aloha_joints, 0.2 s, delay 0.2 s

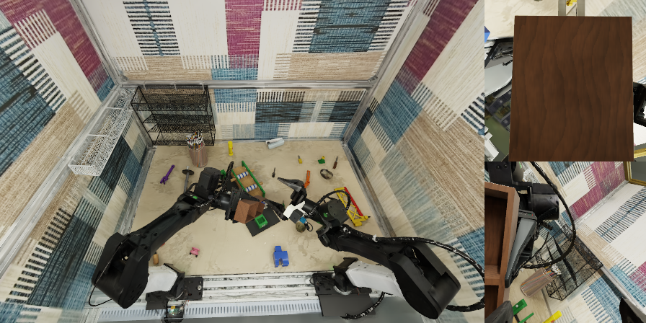R joints 31 68 18 68 -33 -44, 240 -59 284, 42 87 25, 45 -44 78, 89. L joints -29 77 48 -8 68 -102, 202 17 233, -19 -95 -23, 70 -30 65, 64. Camera -111 61 889, 62 -2 -78, -3 -100 0
[-0.513, 1.345, 0.842, -0.148, 1.182, -1.783, 0.68, 0.537, 1.181, 0.309, 1.188, -0.576, -0.770, 0.94]

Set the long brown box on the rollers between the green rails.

[-0.508, 1.338, 0.853, -0.069, 1.172, -1.773, 0.25, 0.562, 1.200, 0.262, 1.002, -0.670, -0.798, 0.96]
